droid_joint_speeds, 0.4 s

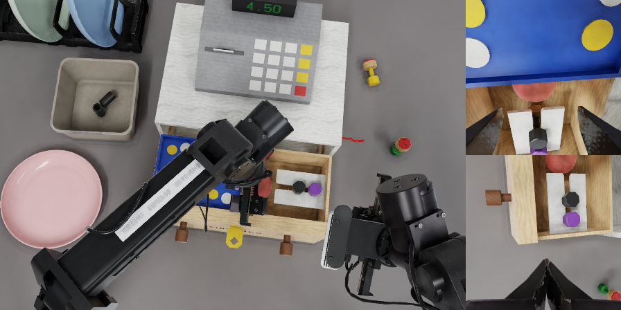R joints 22 72 77 -70 -9 -61, 260 -183 207, 28 24 -93, 96 -12 26, 0. L joints -44 126 125 -73 8 -130, 340 -47 139, 8 -27 -96, 99 -5 10, 62. Camera 160 5 907, 28 0 -96, 6 -100 2

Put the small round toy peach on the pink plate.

[0.00, 0.00, 0.00, 0.00, 0.00, 0.00, 1.00, -0.02, 0.26, 0.25, -0.19, -0.03, -0.02, 0.27]
